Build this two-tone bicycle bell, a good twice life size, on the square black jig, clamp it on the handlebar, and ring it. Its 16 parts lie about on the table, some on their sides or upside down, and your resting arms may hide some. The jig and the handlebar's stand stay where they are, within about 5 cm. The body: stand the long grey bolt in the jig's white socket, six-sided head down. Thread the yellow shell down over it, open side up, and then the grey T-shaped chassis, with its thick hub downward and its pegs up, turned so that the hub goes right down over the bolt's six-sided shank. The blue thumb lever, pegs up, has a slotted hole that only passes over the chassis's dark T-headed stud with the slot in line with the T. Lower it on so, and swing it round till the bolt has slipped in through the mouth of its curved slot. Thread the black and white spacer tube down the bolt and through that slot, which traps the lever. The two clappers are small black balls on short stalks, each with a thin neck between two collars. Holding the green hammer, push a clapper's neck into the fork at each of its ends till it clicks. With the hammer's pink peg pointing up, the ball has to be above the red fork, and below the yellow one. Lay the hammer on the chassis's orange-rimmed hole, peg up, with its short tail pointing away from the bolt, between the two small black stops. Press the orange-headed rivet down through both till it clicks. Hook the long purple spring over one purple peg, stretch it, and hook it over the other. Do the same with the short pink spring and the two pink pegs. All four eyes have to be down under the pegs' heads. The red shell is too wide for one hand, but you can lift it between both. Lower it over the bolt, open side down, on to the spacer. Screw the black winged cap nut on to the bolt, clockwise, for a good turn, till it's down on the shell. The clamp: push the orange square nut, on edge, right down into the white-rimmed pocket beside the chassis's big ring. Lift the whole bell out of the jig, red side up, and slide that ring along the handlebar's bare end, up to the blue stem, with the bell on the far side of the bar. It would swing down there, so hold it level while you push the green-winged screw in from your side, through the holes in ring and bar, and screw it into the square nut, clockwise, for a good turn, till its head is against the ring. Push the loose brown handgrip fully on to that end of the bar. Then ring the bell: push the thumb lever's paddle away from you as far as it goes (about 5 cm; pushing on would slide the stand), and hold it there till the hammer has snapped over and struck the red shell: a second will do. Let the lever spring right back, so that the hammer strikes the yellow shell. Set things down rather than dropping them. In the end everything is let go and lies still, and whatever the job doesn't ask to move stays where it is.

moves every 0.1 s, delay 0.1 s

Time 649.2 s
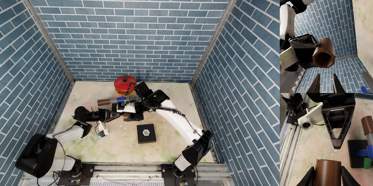C551 R485655336433574496486493599045 L474657340600492503507595530020

R499508503 L481497492504503500500
R499507502 L484499493503502500500
R499507502 L486500492503502500500
R499507502 L487501493502502500500
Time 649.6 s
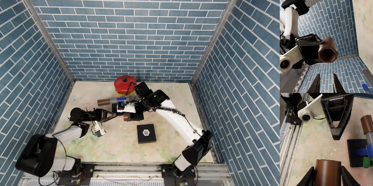C551 R485656337434575497486492599045 L469656339600491502508594532020

R499506501 L487500494502502500500
R499505501 L487500494
R499503500 L489500493503502500500
R500502500 L492500493503502500500
